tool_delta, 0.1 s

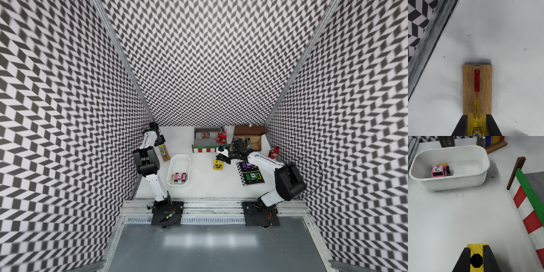R 93 747 404, -84 53 11, 13 0 99, 11. L -380 788 562, -16 94 30, 88 0 47, 18. Camera 896, -1 77 63, 100 1 0

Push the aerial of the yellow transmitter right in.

R473498515500500499489 L500500500500500500495
